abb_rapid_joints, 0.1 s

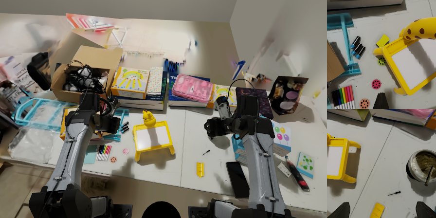R joints -9 75 80 -64 -21 -19, 313 -218 259, 54 28 -80, 31 -94 -12, 80. L joints 7 78 74 -59 21 15, 322 207 215, 46 -30 -83, -29 -94 19, 0. Camera -72 10 849, 62 -1 -79, 2 -100 3
T_ROB_R: MoveAbsJ [-8.6,74.5,80.1,-64.2,-20.6,-18.5], vmax, fine, tool0;
T_ROB_R: g_MoveTo 80.0;
T_ROB_L: MoveAbsJ [6.7,77.7,74.2,-59.4,21.1,15.5], vmax, fine, tool0;
T_ROB_L: g_MoveTo 0.0;

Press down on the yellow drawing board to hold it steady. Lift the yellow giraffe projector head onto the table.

T_ROB_R: MoveAbsJ [-6.5,73.9,75.5,-57.6,-28.5,-22.5], vmax, fine, tool0;
T_ROB_R: g_MoveTo 79.8;
T_ROB_L: MoveAbsJ [4.5,81.4,69.4,-52.0,29.5,18.6], vmax, fine, tool0;
